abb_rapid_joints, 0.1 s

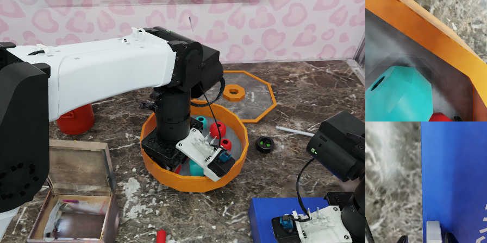R joints 30 64 40 -66 0 -57, 134 -231 68, 0 0 -100, 100 -6 0, 33. L joints -43 128 110 -73 0 86, 316 12 65, -2 0 -100, -79 62 2, 37. Camera -56 19 543, 71 -4 -70, -6 -100 0
T_ROB_R: MoveAbsJ [29.5,64.1,40.0,-66.1,0.5,-57.5], vmax, fine, tool0;
T_ROB_R: g_MoveTo 32.7;
T_ROB_L: MoveAbsJ [-42.6,128.4,110.5,-73.1,0.5,85.8], vmax, fine, tool0;
T_ROB_L: g_MoveTo 36.7;

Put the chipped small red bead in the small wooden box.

T_ROB_R: MoveAbsJ [29.1,64.9,40.2,-65.2,0.5,-58.1], vmax, fine, tool0;
T_ROB_R: g_MoveTo 32.3;
T_ROB_L: MoveAbsJ [-42.4,127.5,109.8,-72.5,-0.1,85.8], vmax, fine, tool0;
